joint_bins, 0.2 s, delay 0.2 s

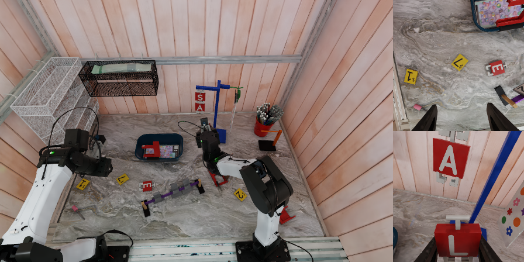R joints 30 106 57 35 28 -3, 486 -115 178, 97 2 -23, 6 -98 18, 45. L joints 2 71 69 -66 4 10, 273 305 208, 38 -5 -92, -14 -99 -1, 60. Camera -114 -51 893, 64 -2 -77, -3 -100 0

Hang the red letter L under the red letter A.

133 149 146 138 138 128 112 128 128 128 128 128 128 169
